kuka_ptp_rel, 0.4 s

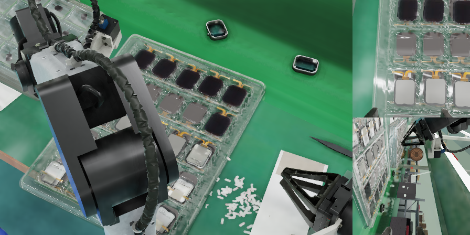R joints 17 108 20 83 -66 -101, 254 81 121, 13 99 -4, -8 5 100, 24. L joints 58 93 57 -29 27 48, 257 420 94, 58 7 -81, 8 -100 -3, 57. Camera -201 -10 864, 50 31 -81, 53 -85 0

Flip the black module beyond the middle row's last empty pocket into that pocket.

R: GRIP(24.3)
L: PTP_REL {A1 -1.15, A2 -5.87, A3 -2.32, A4 -3.35, A5 -0.26, A6 -1.37}
L: GRIP(70.1)
